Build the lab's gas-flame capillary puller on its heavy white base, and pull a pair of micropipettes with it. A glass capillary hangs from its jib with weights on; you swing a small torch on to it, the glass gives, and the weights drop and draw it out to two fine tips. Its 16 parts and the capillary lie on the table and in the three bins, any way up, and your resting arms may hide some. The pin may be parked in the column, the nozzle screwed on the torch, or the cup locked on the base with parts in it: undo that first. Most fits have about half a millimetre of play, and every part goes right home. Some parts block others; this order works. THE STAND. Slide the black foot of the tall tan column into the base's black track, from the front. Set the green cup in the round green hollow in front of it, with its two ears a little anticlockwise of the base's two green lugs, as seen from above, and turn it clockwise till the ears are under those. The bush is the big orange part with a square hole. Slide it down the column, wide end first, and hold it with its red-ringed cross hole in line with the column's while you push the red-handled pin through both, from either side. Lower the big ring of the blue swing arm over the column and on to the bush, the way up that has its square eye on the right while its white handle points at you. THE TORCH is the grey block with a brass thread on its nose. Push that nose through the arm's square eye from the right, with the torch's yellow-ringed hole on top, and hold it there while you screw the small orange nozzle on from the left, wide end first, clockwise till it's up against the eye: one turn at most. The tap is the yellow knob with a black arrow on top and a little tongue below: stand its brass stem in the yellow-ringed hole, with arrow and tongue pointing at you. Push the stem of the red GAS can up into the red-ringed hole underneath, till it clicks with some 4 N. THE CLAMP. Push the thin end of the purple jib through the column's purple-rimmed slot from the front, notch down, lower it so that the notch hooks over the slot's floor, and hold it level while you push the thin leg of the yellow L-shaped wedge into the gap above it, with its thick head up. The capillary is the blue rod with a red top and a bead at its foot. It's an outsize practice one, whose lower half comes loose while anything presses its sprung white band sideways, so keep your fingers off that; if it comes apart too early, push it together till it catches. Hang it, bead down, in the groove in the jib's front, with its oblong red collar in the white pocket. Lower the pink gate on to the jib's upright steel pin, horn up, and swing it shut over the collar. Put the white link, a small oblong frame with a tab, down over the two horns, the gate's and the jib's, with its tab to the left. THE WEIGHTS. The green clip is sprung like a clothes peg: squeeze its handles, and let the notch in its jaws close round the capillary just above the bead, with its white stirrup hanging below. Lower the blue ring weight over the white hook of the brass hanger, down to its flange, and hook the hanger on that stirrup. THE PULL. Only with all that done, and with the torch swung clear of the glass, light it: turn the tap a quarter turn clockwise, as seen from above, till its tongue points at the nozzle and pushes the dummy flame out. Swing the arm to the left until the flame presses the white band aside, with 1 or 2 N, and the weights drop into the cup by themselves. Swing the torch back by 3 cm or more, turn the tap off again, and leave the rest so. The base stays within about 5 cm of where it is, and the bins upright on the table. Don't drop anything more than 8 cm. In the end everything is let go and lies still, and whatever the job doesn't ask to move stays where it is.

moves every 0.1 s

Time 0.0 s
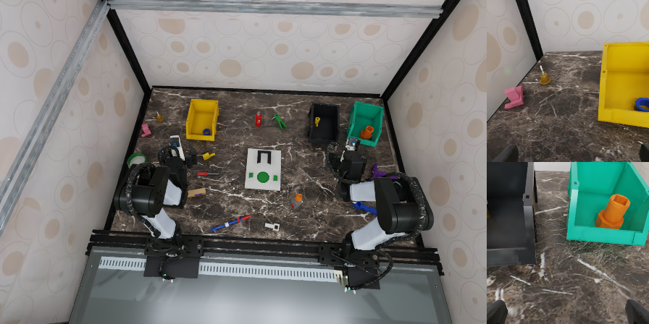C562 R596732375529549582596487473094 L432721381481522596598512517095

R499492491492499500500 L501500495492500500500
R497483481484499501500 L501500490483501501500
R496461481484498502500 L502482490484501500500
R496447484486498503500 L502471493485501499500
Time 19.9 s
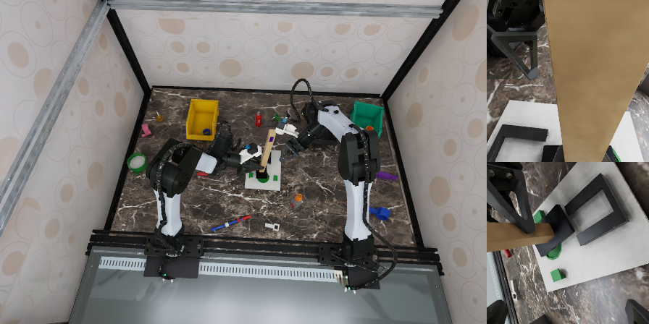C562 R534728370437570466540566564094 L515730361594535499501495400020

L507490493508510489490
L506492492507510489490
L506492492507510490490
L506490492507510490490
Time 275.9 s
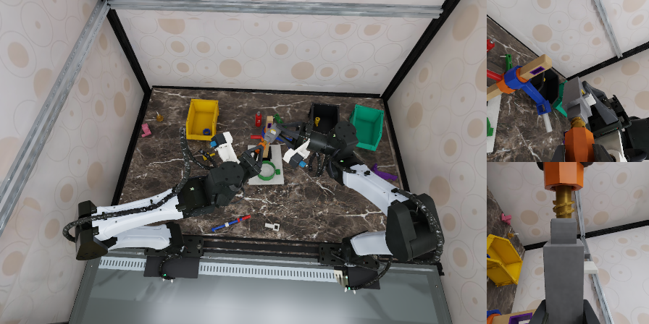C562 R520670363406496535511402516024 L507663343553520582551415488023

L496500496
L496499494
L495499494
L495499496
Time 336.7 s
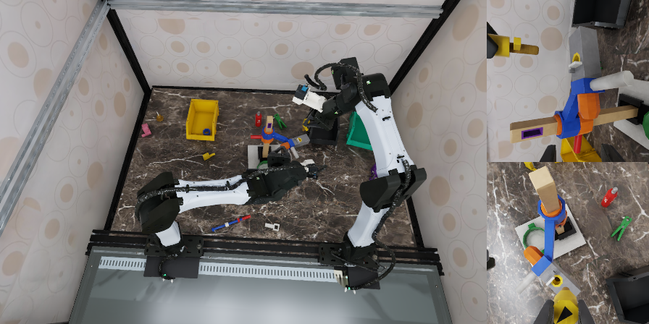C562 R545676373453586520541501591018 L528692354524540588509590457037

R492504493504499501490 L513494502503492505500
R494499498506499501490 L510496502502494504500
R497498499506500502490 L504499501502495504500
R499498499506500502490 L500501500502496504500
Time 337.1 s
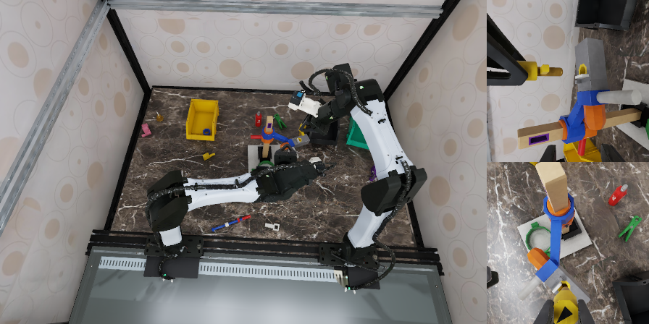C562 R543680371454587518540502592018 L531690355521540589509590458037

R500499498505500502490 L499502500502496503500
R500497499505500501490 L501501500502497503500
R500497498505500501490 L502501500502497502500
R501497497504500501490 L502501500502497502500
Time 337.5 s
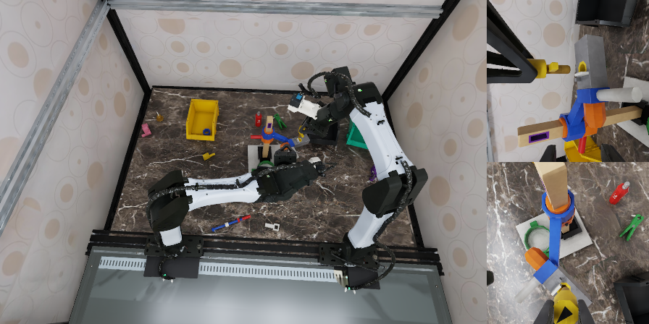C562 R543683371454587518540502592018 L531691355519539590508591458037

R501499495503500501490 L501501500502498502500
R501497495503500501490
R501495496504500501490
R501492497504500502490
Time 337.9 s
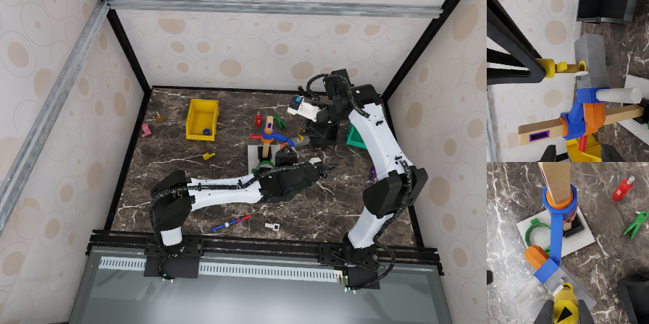C562 R543685371454587517540503592018 L531691355517538591508591460037

R501491497505500502490
R500491497505500502490
R501491497504500502490
R500491498504500501490
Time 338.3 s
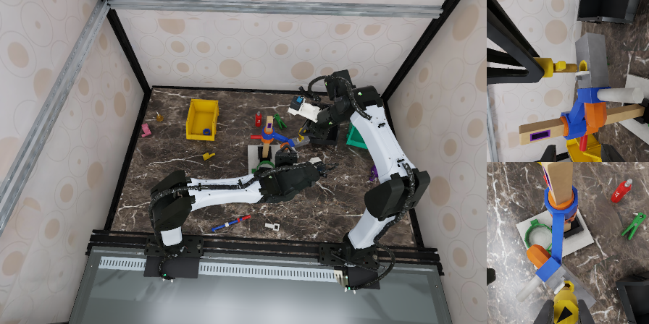C562 R543683370454586520540501592018 L531691355517538591508591460037

R500495499
hold
hold
hold
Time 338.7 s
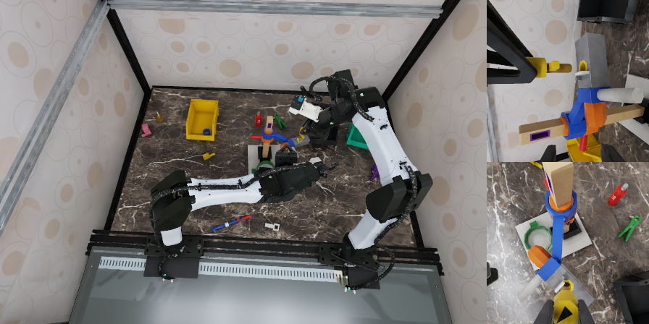C562 R543682370453586521540499592018 L531691355517538591508591460037

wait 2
R501501501502500501490
R501501503504499501490
R502501502504500501490
R501499502504500501490
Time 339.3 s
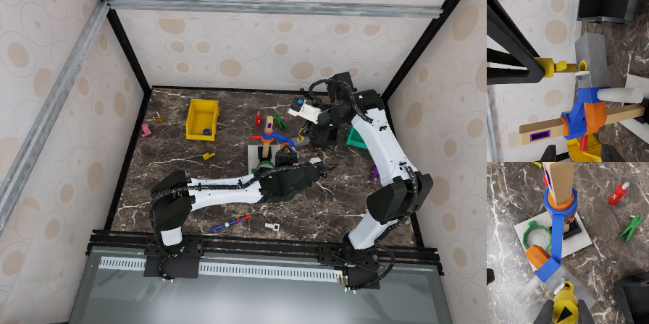C562 R543684370453585522540498592018 L531691355517538591507591460037

R501499501503500501490
R501499502
R501501502
R501501502
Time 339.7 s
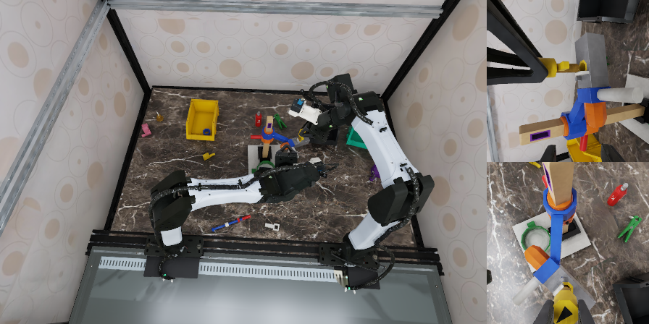C562 R543685370453585523540498592018 L531691355517538591507591460037

R501502502
R501502502
R501503502
R501503501
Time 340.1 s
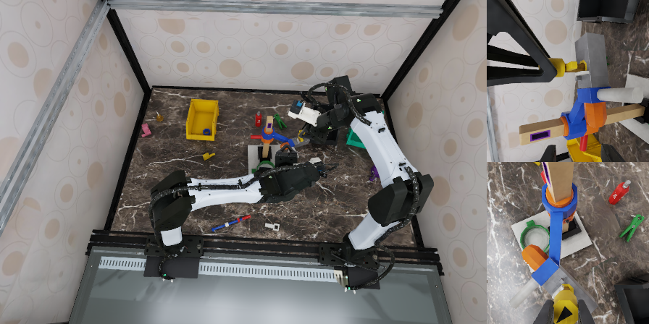C562 R543687370453585523540498592018 L531691355517538591507591460037

R500503502
R500504502
R500504502
R500503501
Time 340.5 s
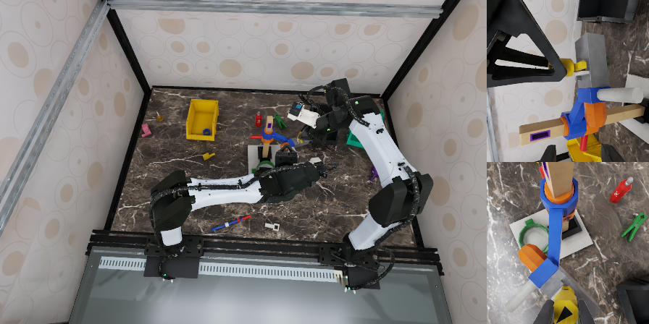C562 R543690370453585522540498592018 L531691355517538591507591460037

R500502501
R500501501
R500500501
R500500501
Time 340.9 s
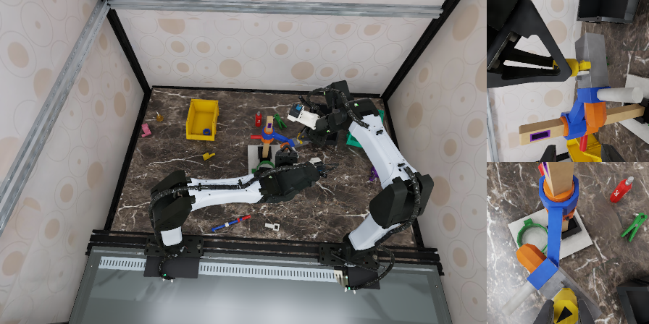C562 R543691370453585523540497592018 L531691355517538591507591460037

R500501500
R500501500500499500490
hold
hold
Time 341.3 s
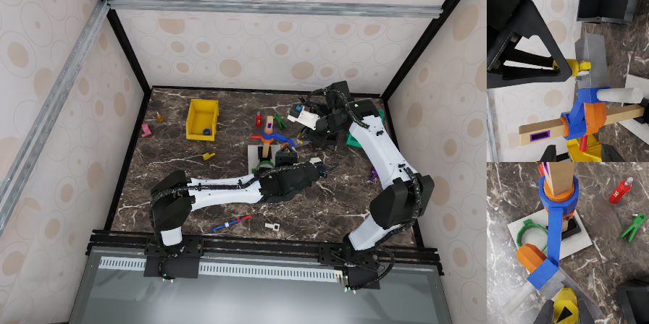C562 R543691370452585524540497592018 L531691355517538591508591460037

hold
hold
R500501500500499500526 L496496500497502496514
R500501500500499500526 L491491499495504492514
R500501500499500500521 L485487499493506489508
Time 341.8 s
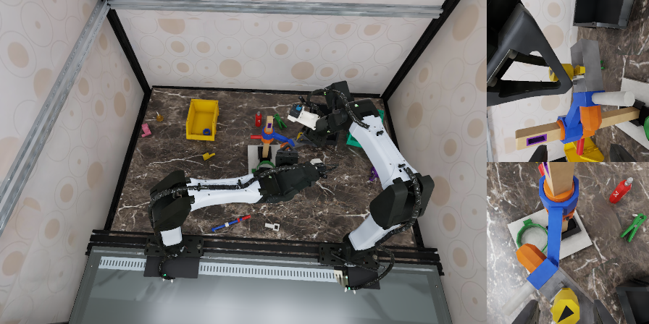C562 R543691370452585524540497592043 L532691354521541589508590457050

L479481499493506486500
L471475500492506482500
L466473499491506480500
L472480498492505484500
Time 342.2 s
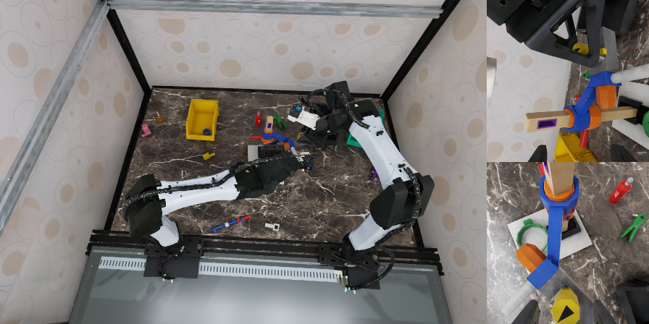C562 R543691370452585524540497592043 L523683354532543584519584450051

R506493495498500500500 L473479497492506483500
R512486489497499499500 L472481496490507483500
R512485489 L474489497491506487500
R513479492500500500500 L472485500491504483500
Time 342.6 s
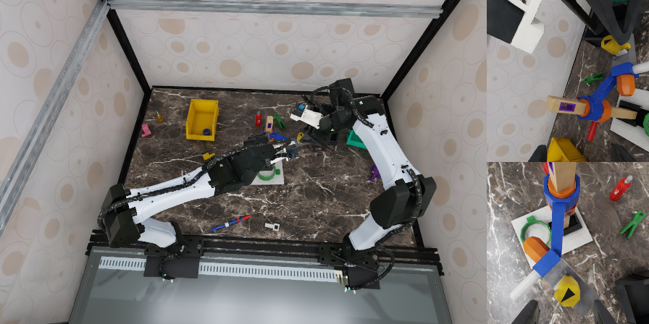C562 R546687368453586522539498592043 L515675355543542580530577444051

R513474494502501501500 L471487502489504481500
R510477496 L470500512486500480500
R506484496 L474507519485497479500
R502492494 L481518522484496480500
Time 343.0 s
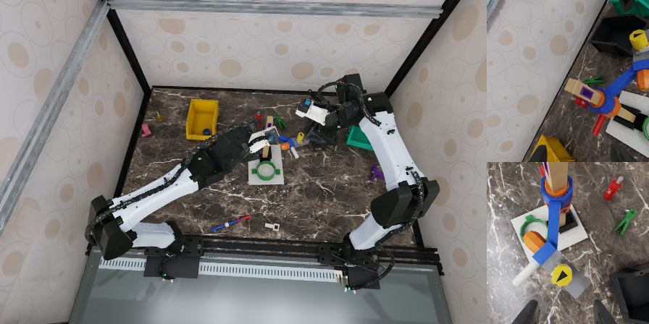C562 R548683368453585524540497591043 L505673361547543577546563437051

R501493495 L484523523483496480500
R500493496 L486521525484495479500
R500493497 L487520526484495478500
R500493498 L487520526484495478500
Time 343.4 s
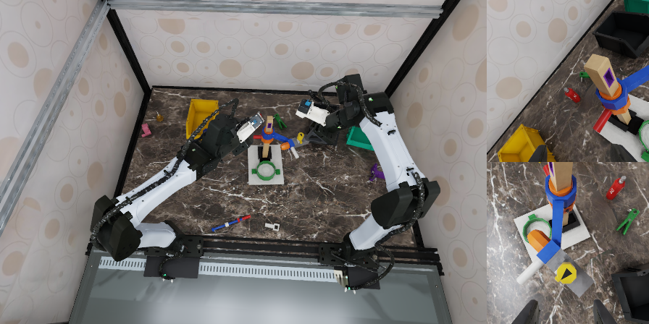C562 R548682367453585523540497592043 L499679371548547574561543433051

R501495499 L486519526484495478500
R501498500 L486518526485495478500
L487518526485495478500
L486518526486495479500
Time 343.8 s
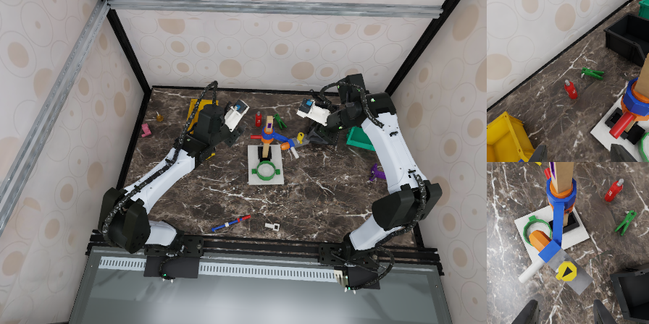C562 R549681367452585524540496592043 L492685382550550571573520435051

L485517527487495479500
L491518530491498485500
L497519532495500490500
L503517532499502495500
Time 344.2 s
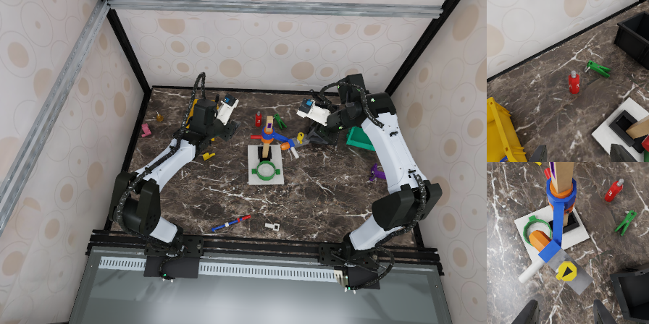C562 R549681367452585524540496592043 L488696391551554567578503438051

L506511534502503497500
L507506537505503499500
L507506538506503501500
L507511538506504503500
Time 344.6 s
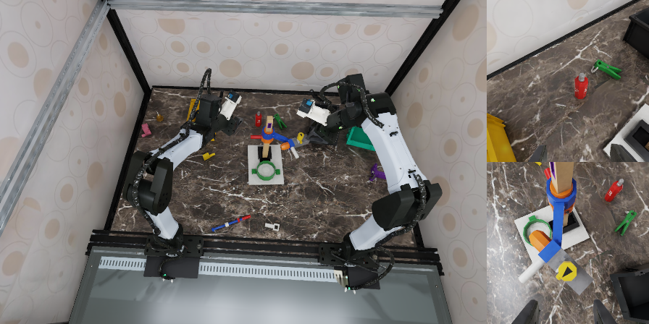C562 R549681367452585524540496592043 L491704402552556565577502436051

L506514537505504503500
L506515537504504503500
L506514538505503503500
L506511540505502502500
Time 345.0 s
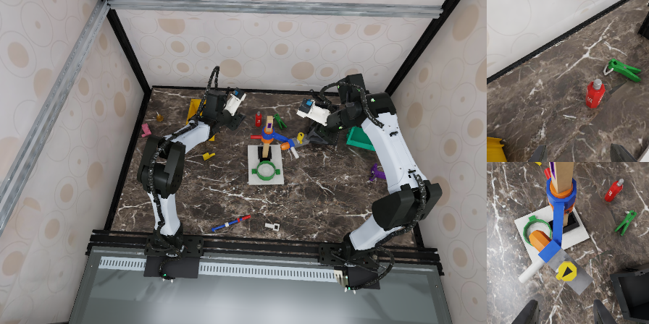C562 R549681367452585524540496592043 L493713413551558564575505435051

L506510541506502501500
L514511533507499496500
L522513525508496492500
L520507514507495492500
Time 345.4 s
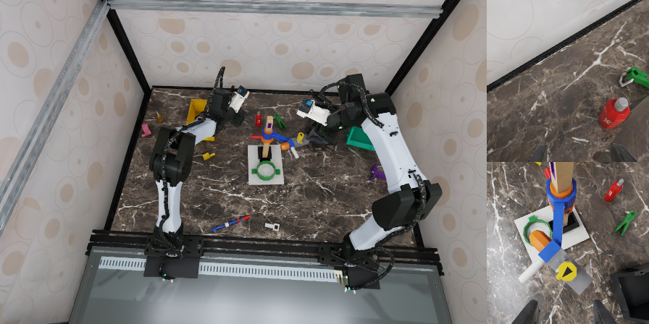C562 R549681367452585524540496592043 L498721422551555566576506436051

L520506503505496492500
L516504494503497493500
L511509490501497495500
L506510492500497497500
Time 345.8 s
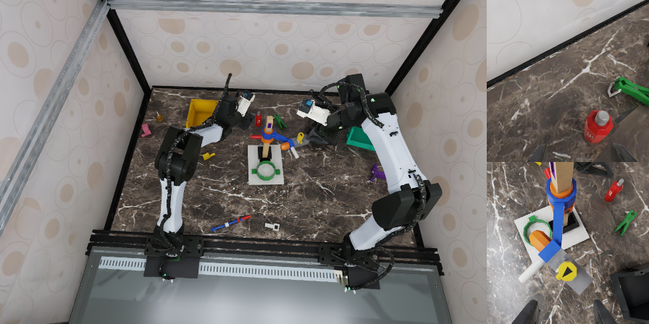C562 R549681367452585524540496592043 L504723420553551567577503437051

L505509493500497497500
L504509494500498497500
L503512493499498498500
L503512493
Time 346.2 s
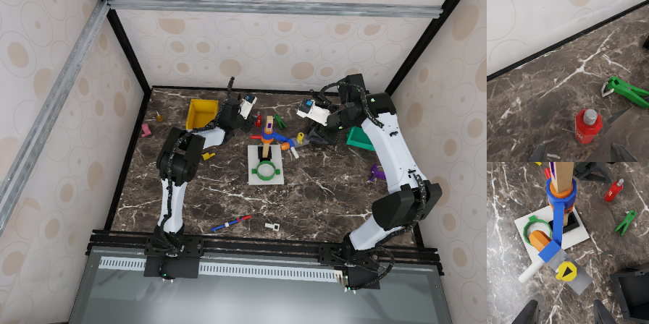C562 R549681367452585524540496592043 L506724418554550568578501437051

L502512493
L502511493499498499500
L502512493
L502512493499498498500
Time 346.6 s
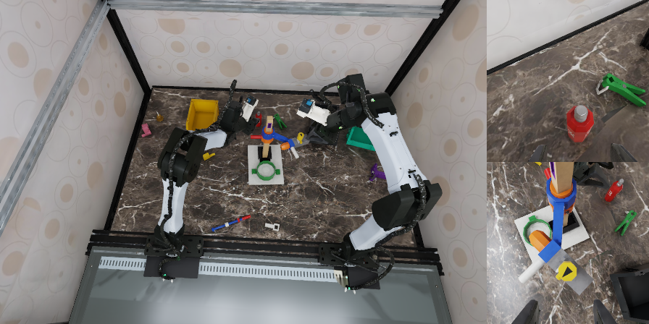C562 R549681367452585524540496592043 L508726417554550568578500438051

L500510494
L498509496
L497506498
L497505499
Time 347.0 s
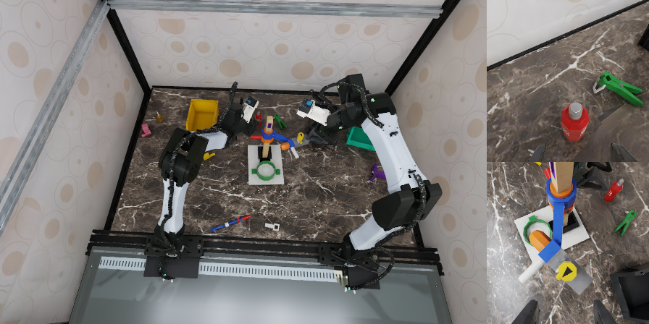C562 R549681367452585524540496592043 L508727416554550568578499438051

L497506498
L497506498
L497506498
L498504499
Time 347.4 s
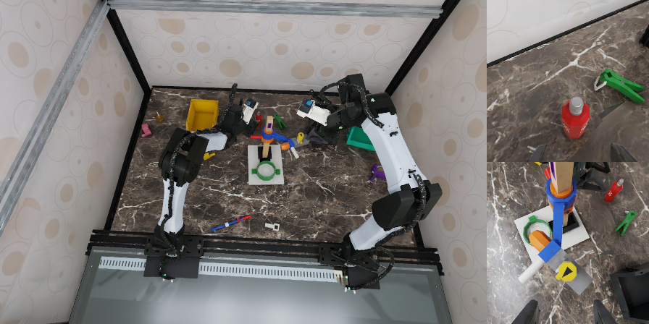C562 R549681367452585524540496592043 L508728415554550568579499439051

hold
hold
hold
hold
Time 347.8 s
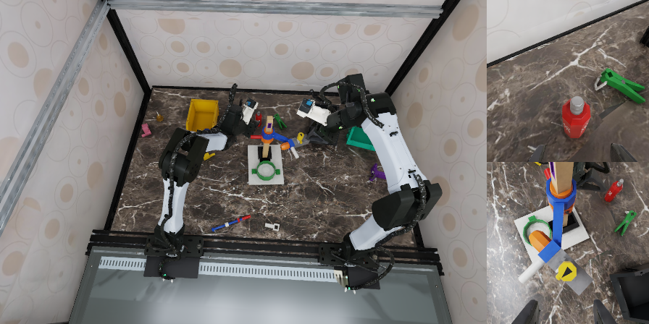C562 R549681367452584524540496592043 L508728416554550568579499439051

hold
L504505507
L508508512499500501500
L509507513
L510500515
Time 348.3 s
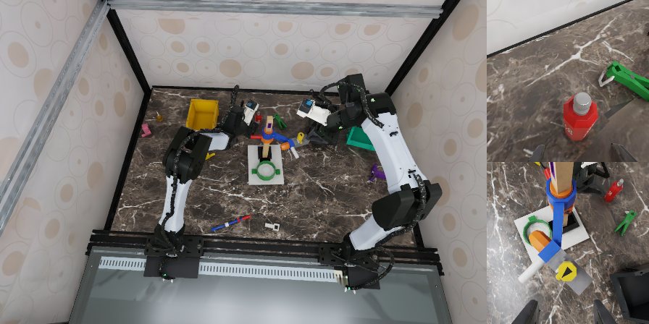C562 R549681367452584524540496592043 L509733418553552568579498439051

L511495513
L512495513
L511498510
L508498507
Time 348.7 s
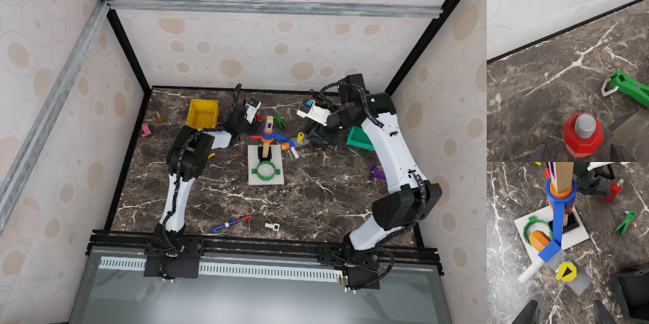C562 R549681367452584524540496592043 L511734421553551568579499439051

L508497507
L508496508
L509496509
L509496507
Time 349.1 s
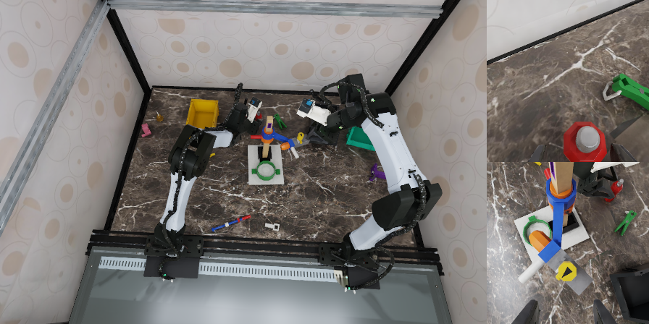C562 R549681367452584524540496592043 L512735422553550568579499439051

L507496505
L506495504
L505494503
L504493503
L504494503
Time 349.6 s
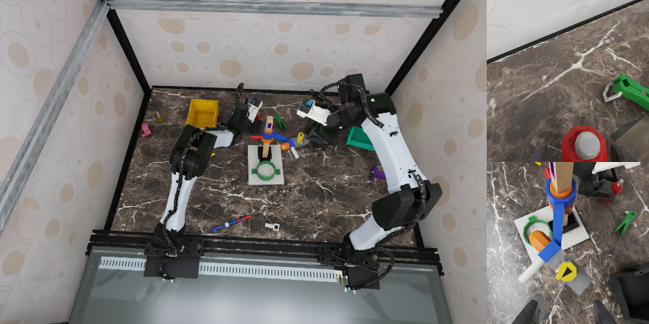C562 R549681367452584524540496592043 L513735423553551568579499439051

L504494503
L504494503
L503497501
hold
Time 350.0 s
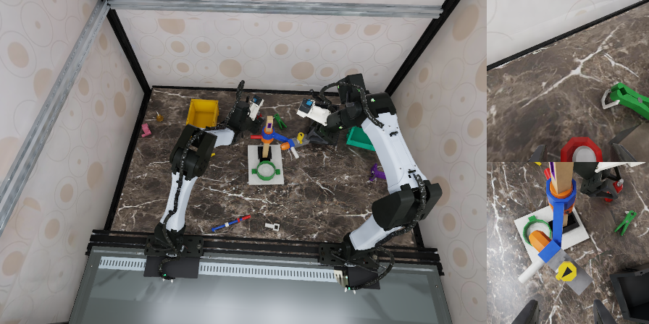C562 R549681367452584524540496592043 L514733424553550568579499439051

hold
hold
hold
L499500501501500500460
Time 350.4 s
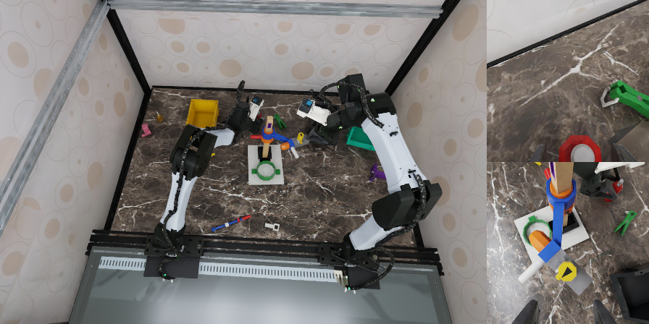C562 R549681367452584524540496592043 L514734423553551568579499439042

L500499501501500500460
L500499501501500500467
L500499501501500500475
L500499501501500500474
